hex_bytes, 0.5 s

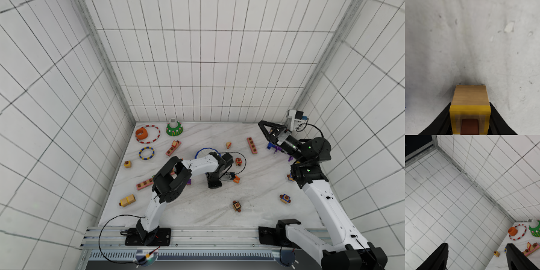R 226 438 427, -75 -25 61, 26 74 62, 62. L 59 870 378, -2 100 -1, 17 -1 -99, 31. Camera 893, 0 76 65, 100 0 0

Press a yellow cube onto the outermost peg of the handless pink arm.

8008008008008008005266067615FE8047F5792FFF
